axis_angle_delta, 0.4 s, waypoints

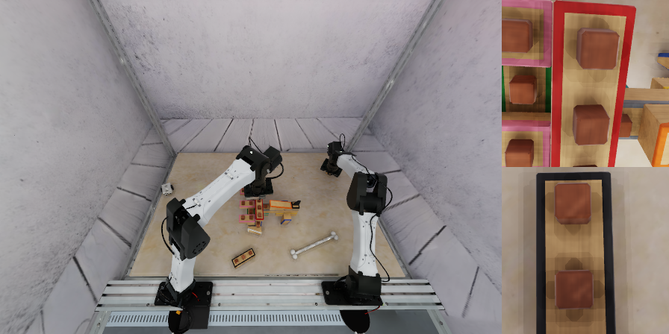R 577 -412 29, 38 -31 -87, -61 -80 2, 56. L 297 28 206, 11 -9 -99, 9 -99 10, 0. Camera -43 62 784, 65 0 -76, 0 -100 0

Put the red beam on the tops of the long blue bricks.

right position: 0.6 -0.3 0.2; rotation: 0.47 -0.76 0.45 1.2; gripper: 5.6
left position: -0.8 0.3 -2.6; rotation: 0.67 0.74 -0.12 4.2
